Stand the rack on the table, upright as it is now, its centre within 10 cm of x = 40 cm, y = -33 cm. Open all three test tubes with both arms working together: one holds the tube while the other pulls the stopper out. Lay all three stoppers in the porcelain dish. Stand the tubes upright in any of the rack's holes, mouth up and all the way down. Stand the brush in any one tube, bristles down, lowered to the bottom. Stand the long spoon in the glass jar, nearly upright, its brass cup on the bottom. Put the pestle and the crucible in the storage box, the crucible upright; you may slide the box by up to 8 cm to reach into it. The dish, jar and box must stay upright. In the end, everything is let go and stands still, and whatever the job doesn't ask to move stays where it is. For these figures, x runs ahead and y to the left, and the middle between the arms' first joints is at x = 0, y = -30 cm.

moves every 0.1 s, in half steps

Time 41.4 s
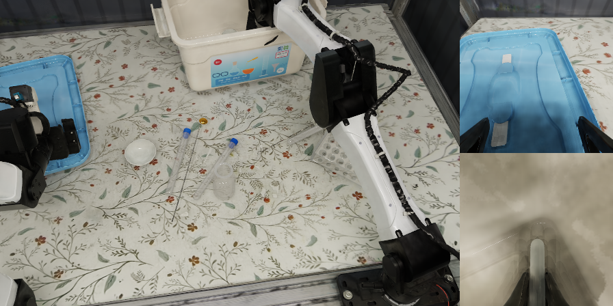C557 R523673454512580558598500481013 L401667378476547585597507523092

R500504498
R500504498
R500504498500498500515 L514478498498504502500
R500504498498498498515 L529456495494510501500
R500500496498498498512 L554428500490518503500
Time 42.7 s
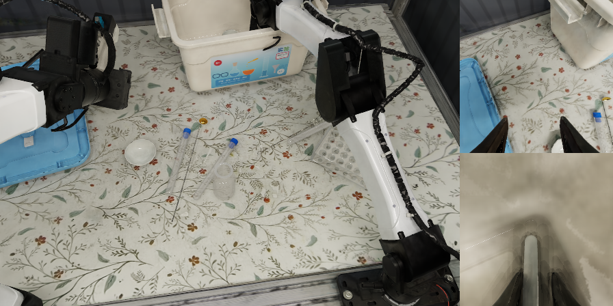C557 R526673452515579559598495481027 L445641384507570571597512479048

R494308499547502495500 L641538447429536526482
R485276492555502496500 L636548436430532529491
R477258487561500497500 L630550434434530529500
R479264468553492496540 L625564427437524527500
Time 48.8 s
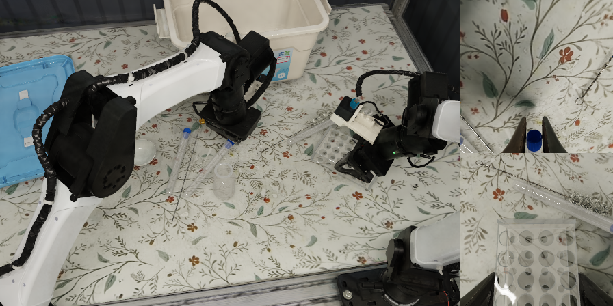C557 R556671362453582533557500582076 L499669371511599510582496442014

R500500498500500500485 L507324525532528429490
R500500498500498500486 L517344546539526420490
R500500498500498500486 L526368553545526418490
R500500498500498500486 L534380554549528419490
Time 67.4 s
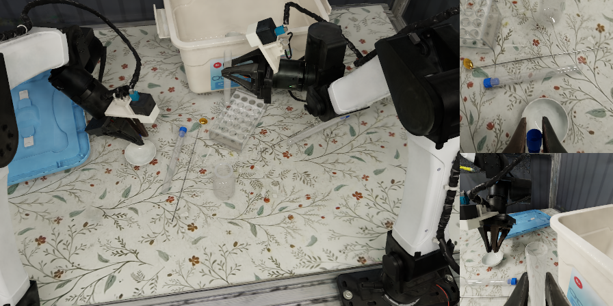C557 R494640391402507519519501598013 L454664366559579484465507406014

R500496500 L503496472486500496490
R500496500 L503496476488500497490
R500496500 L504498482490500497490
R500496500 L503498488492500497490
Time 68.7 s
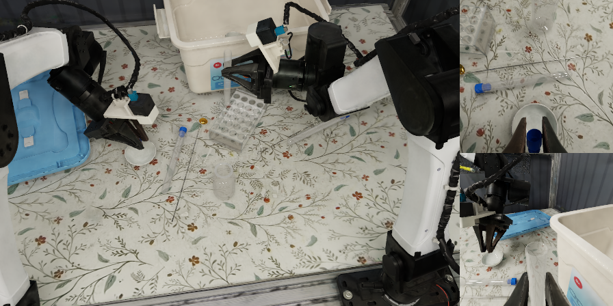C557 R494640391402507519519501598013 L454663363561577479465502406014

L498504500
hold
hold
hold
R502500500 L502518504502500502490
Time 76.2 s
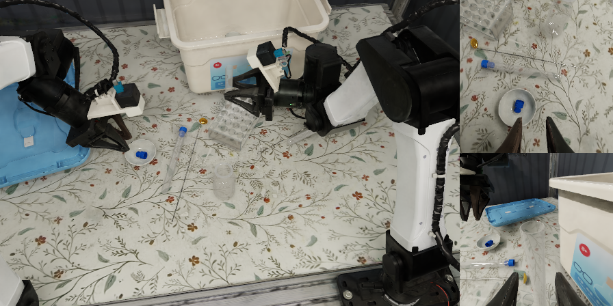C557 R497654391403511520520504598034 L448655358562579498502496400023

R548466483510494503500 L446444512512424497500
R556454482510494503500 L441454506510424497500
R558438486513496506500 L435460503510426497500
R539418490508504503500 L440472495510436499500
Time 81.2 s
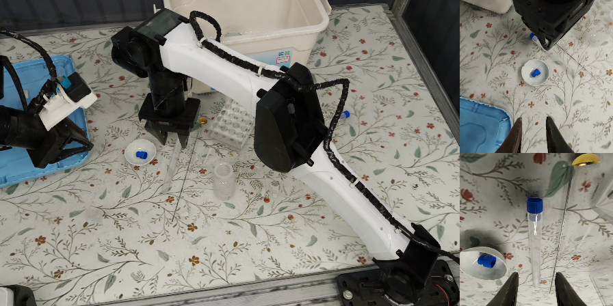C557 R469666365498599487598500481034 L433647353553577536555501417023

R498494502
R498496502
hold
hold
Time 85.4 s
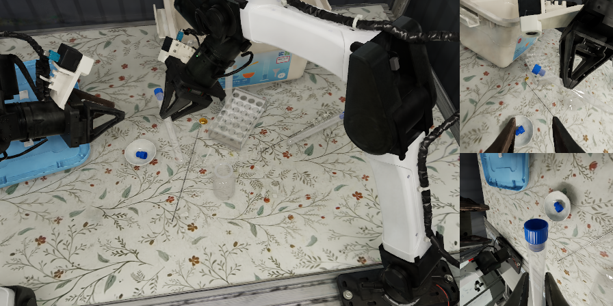C557 R470639362436572472564570531013 L448637364579539548560469426036

R544370501528448594490 L549450528472500425500
R548372501530456596490 L549434530468504426500
R548368505531462598490 L549422534465508430500
R538366506531468598490 L552404538465512434500
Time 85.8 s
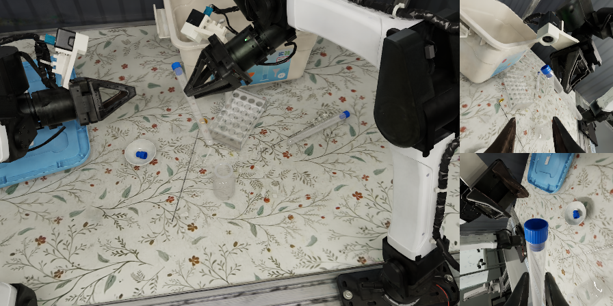C557 R480629367419547466530584545013 L455629369589517543543437435036

R529364509530474598490 L554386544469514438500
R502380504525476583490 L553370548480514445500
R478394500521476569490 L550366542489514453500
R475412491517480550490 L543386529496512463500
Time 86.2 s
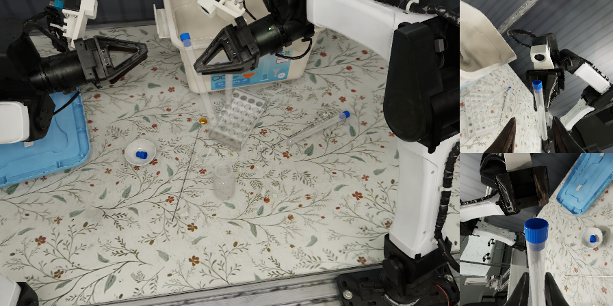C557 R483619371409523464500585553013 L463613377594498534519420443036

R479432490512484536490 L536406520501510472500
R483448488509488525490 L523442513502504480500
R485456488506490519490 L513470509503500488500
R487460489504490517490 L507490507501498492500
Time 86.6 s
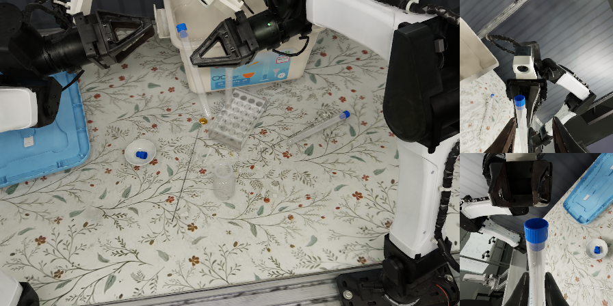C557 R482616371409518463493582557013 L466604378595490529510419443036

R489462487502490514490 L505496509503496494500
R491466489501492512490 L505498511504496496500
R495476491501494508490 L505498511506496497500
R498492496 L505498511504494496500
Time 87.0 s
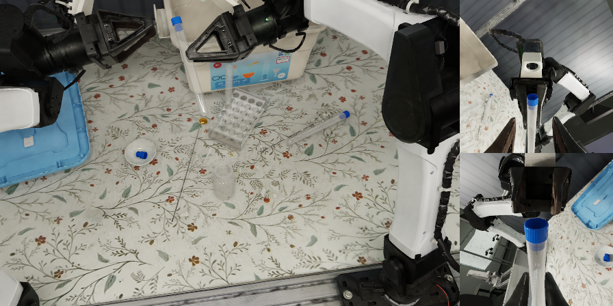C557 R480611370409513460487581557013 L467604378595490529508419443036

L501496508504494496500
L499494506502494498500
R500506500 L497498506
R500508502
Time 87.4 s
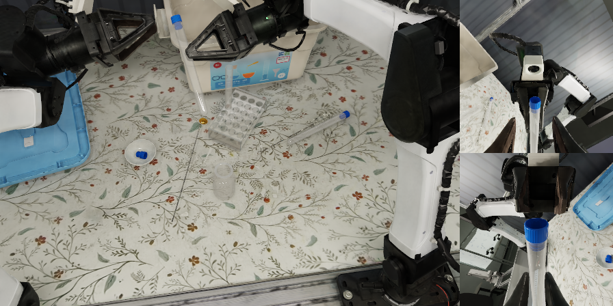C557 R480611370409513459486581557013 L467603379594488531509419442036

R500506500
hold
hold
hold
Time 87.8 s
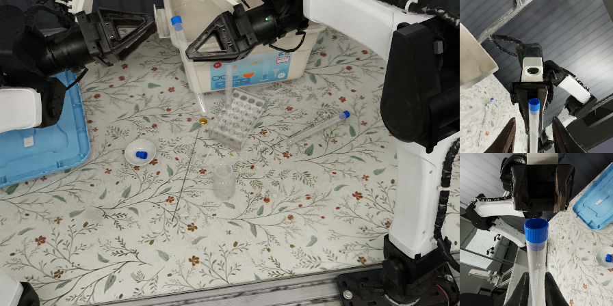C557 R480611370410513459486581557013 L467603379594488531509419441036

L517500506500500500500
L535498514502498502500
L548494517
L548496519500500500500
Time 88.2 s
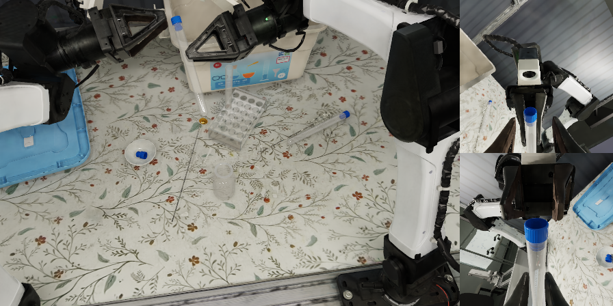C557 R480611370410513459486581557013 L473601380595488530509421440036

L534504518
L522510517
L511508511
L505502509
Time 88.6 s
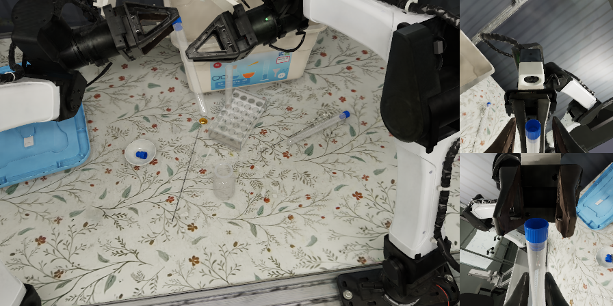C557 R480611370410513459486581557013 L476602381594488531509420441036

L503502506
L502502504
L502502502
L502502502
L502502502
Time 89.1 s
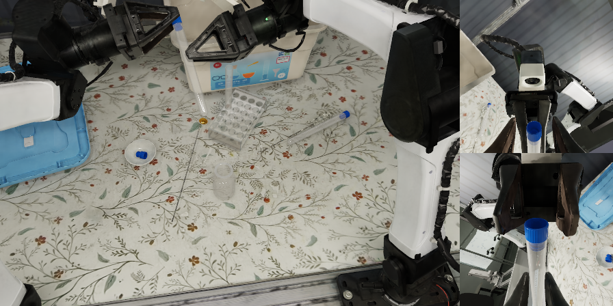C557 R480611370410513459486581557013 L476602382594488531510420441036

hold
L502502500500502502473
L502500498500502500473
L500500498500500500486
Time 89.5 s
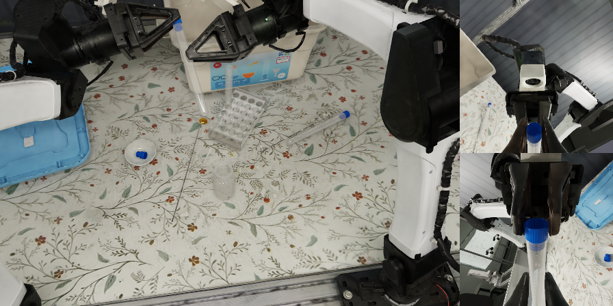C557 R480611370409513460486581557013 L476602382594488531510420441014

L500500498500500500495
L500500498500500500495
L500500498500500500495
L495490511500502500504
L489480523
L483466540
R498498496 L476454554
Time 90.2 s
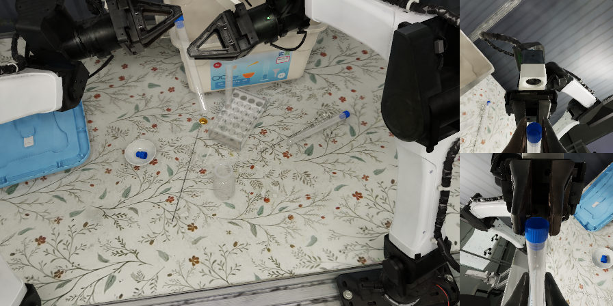C557 R481611371409513461486579559013 L477602384596490526508419441014

R497500492 L469442563498494498500
R495500487492498497490 L460432574500488496500
R496500485492498497490 L455430578501484494500
R504496502 L463454564494490497500
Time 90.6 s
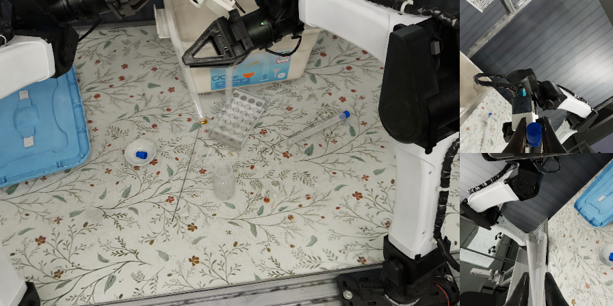C557 R479613368410513458486582555013 L473589394595487528508423437014

R511490513 L477490546488494499500
R507486513506504505490 L483508528486496500500
R507486513508502505490 L486512515488498499500
R507488509506502505490 L489508511492498499500
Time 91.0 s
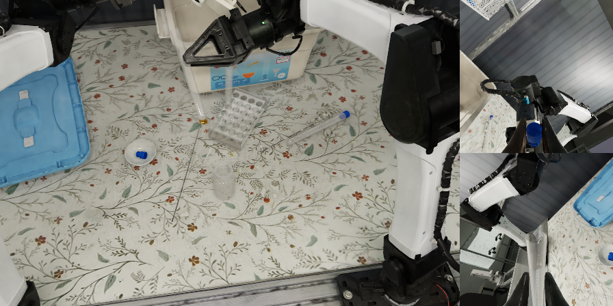C557 R479612369410513459487583555013 L472589397595488529509421439014

R504490504 L487504509494498499500
R500492502 L487502507
R500492500 L489500505
R500494500 L494500503
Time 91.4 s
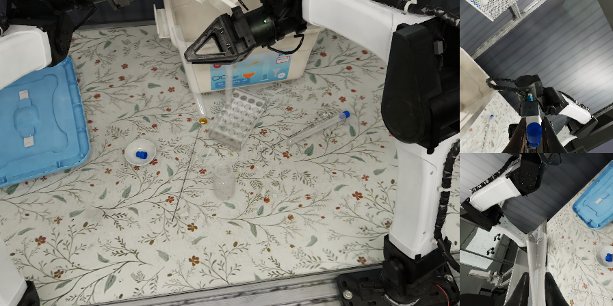C557 R480612369410513459486582556013 L471589398595489530509420441014

R500496500
R500496500
R500496498
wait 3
R501510508514504502490 L496516502511492507500
R502524516526508503490 L492532503522484517500
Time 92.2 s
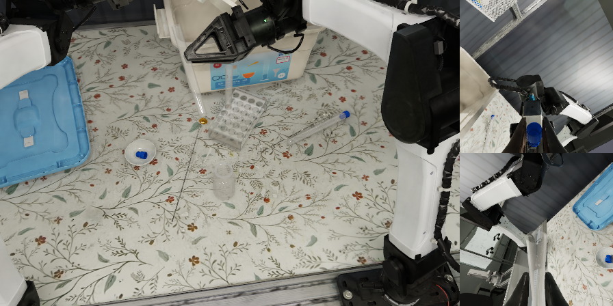C557 R480611369409513460485580558013 L471590399595489531511421440014

R506542523544512507490 L485586492527472533500
R509560531555518508490 L480634480527460547500
R510566537565524509490 L478656461529458562500
R510562541571528512490 L481654458537460570500
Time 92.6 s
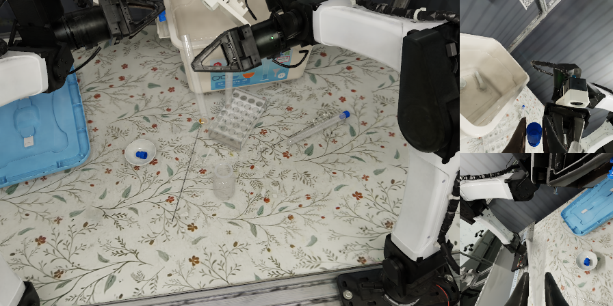C557 R482619370407515468485565575013 L467612396589507546537430439014

R512548542575530514490 L477650453538468579500
R513536544577532514490 L478654445535476584500
R518528542577534516490 L467652436531484588500
R520526540577536516490 L455648431528490590500
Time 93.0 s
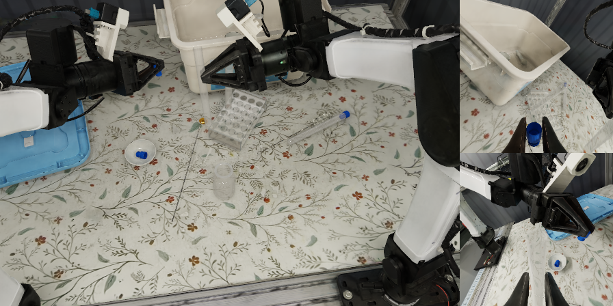C557 R486626372403516483490537592013 L463637387574533558567458439014

R520522536569536516490 L444640421524498591500
R520518536565536513490 L437636417518504591500
R516518540553534510490 L441614415512508576500
R513522544546534507490 L446594420505510561500
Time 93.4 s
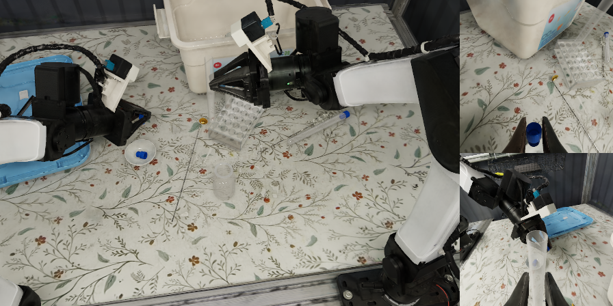C557 R489630373401513498499512599013 L454658375556558559577489437014

R510532541534528504490 L466556444504508541500
R506546537522524502490 L482526466503506525500
R505562531510520499490 L494506483505504513500
R503578526502516498490 L498500484505504507500
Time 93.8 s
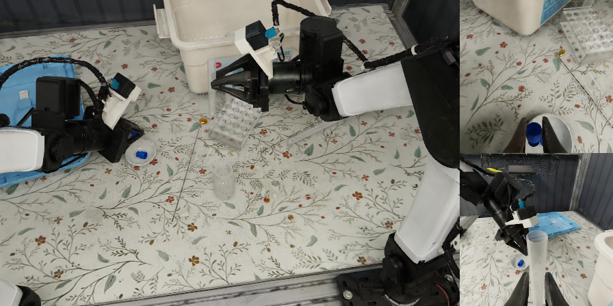C557 R489633376401510505505500600013 L451663371550564558576499436014

R504564523500514498490 L502498484504504502500
R504544521500514498490 L502498484
R504528519500514498490 L503498488
R504526517500514498490 L503498492
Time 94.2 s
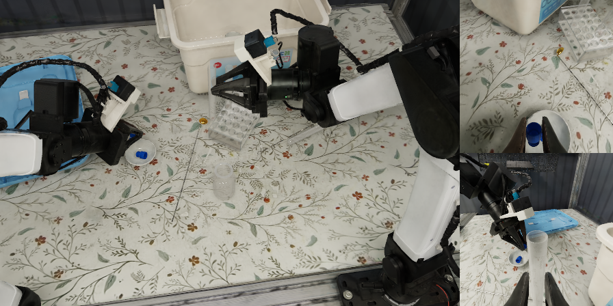C557 R489637377401510505505499600013 L451663370550564558576501435014

R504528517498514498490 L505500494
R504528515498512498490 L504500496
R505526513496510498490 L504498498
R503520510496508498490
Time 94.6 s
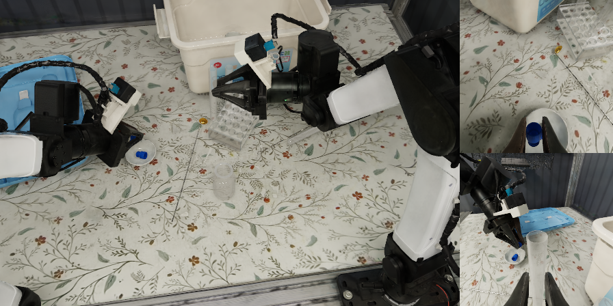C557 R490639378401511509509499600013 L451663369550564558575501434014

R501510506
hold
hold
hold
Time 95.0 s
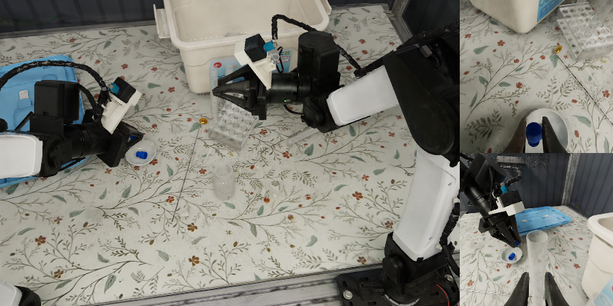C557 R490640379401511512512499599013 L451663369550564558575501434014

hold
hold
hold
hold
R500504498 L502514502
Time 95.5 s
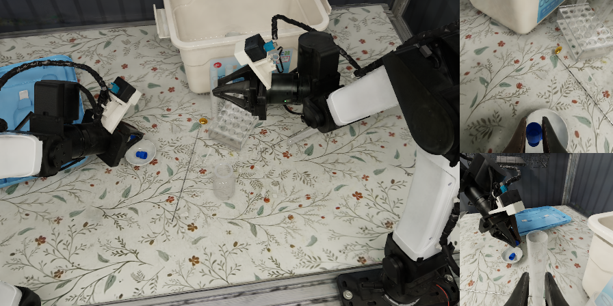C557 R490640379401511512512499599013 L451663369550564558575501434014

R500508498 L504530502502502500500
R502512496498498498490 L504544500
R502512496 L504556498
R502512498498498498490 L502548498
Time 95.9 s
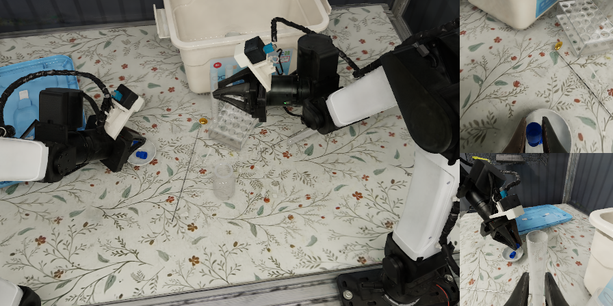C557 R490642378401512511512501599013 L451668369551563558575501434014

R502514498 L500534502
R502512498 L500522504
R502508498 L500518502
R502502498 L498518500498500500514
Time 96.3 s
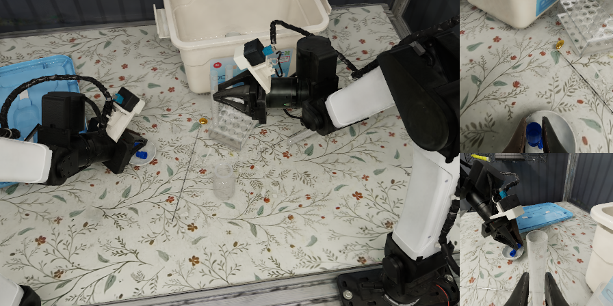C557 R490643379401513511512502599013 L452669370551562560575502434016

L498520498496500502509
L498520496496500502505
L498522496
L498518496
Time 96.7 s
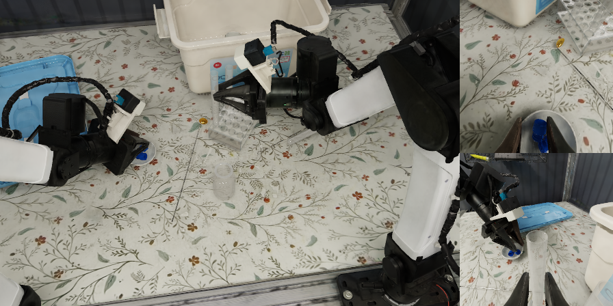C557 R490643379402513512512502599013 L452670370551562559575502434024

R500500496 L498512498
L498504500
L498478496498500502500
L497454494496500502500
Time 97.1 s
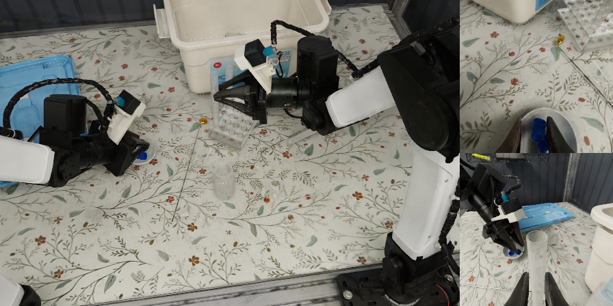C557 R490643378401513511511501599013 L452671369551563558575501434024

L498424496
L499396506502500500500
L501416510
L500452502
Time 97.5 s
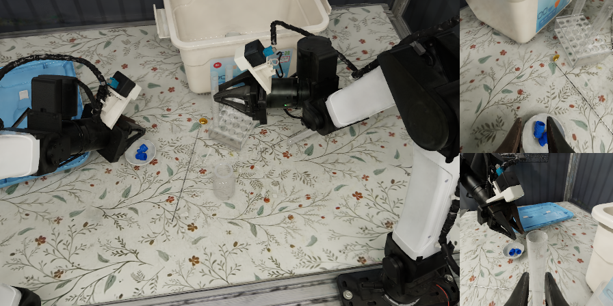C557 R490643378401513511511501599013 L452659370551562560575503434024

L499488494
L498492496
L500486500
L500484504
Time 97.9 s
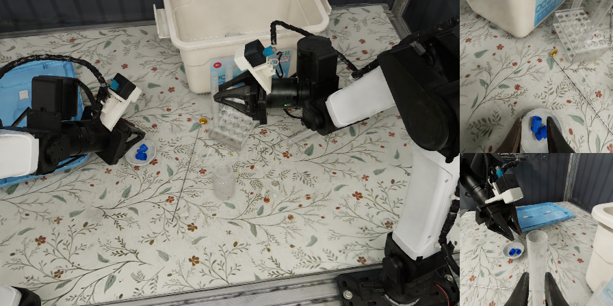C557 R490643378401513511511501599013 L451660368551565557575500434024

L499480506
L501480508
L499484506
L500492502
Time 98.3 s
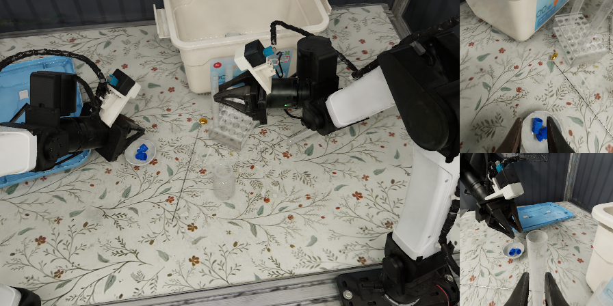C557 R490643378401513511511501599013 L452658369551564558575501434024

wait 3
R500498502
R499498506
R499498506
R498498504
R498502504
R497506506
R497510506
R497514506
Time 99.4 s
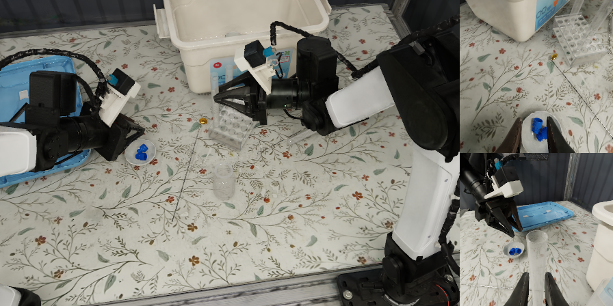C557 R490644378401513510511502599013 L452658369551564558575501434024

R497518506
R500522504
R500530504504500500490
R500534502
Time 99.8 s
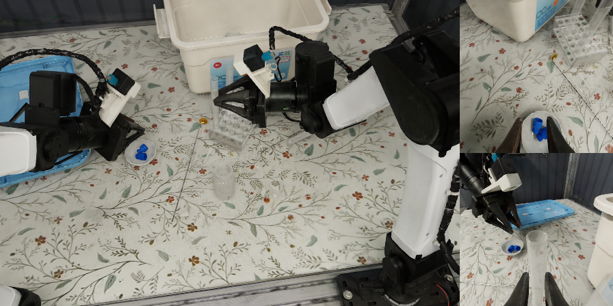C557 R490648379402514510511502599013 L452657369551564558575501434024

R500532502506500503490
R500528500506500503490
R500514502506500503490
R500506500
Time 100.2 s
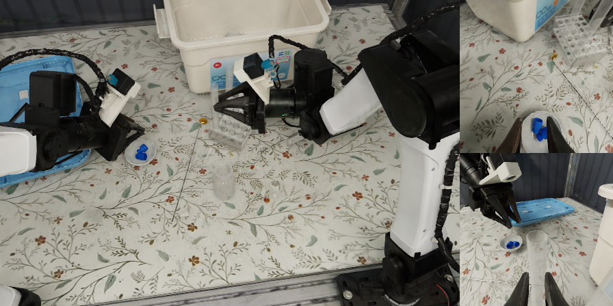C557 R490651379401513510511501599013 L452657369551564558575501434024

R502506500
R502506500
R500506500
R500506502
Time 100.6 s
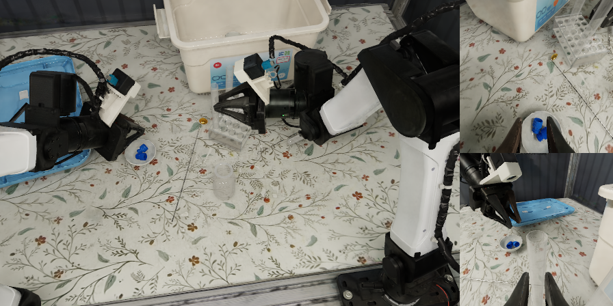C557 R490651379401513510510500599013 L452657369551564558575501434024

R500506502
R502506502
R502506502
R502506502
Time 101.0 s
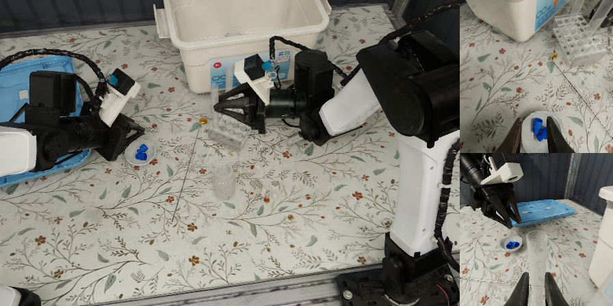C557 R490651378401512510510499600013 L452657369551564558575501434024

R502506502
R502506502
R500506500
R500506502498502500522 L519492510504506486511
R502506502498502500522 L540484520507512471511
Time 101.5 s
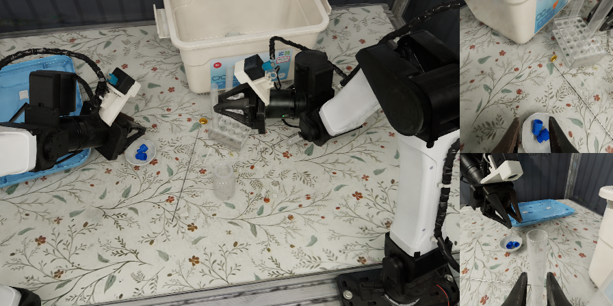C557 R490652379401512510510500599025 L453656370553561559574501433031

R500504500498502500518 L565478531513522453506
R500494500 L580480539515530439500
R514484498504500502500 L585472531517538433500
R529482493504496502500 L584458521524546432500
